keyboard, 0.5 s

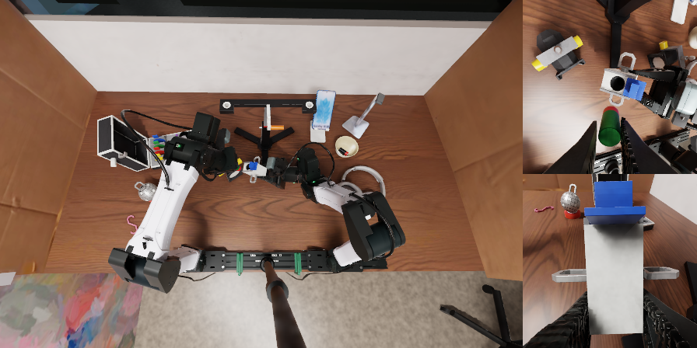R 20 781 286, -92 34 20, 17 -9 98, 36. L -75 663 266, 39 89 22, 91 -41 3, 17. Camera 902, 2 94 33, 100 -2 0

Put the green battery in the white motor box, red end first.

R> a18 r4 s5 i3 q5 j10 x36 L> a1 r1 s1 x17
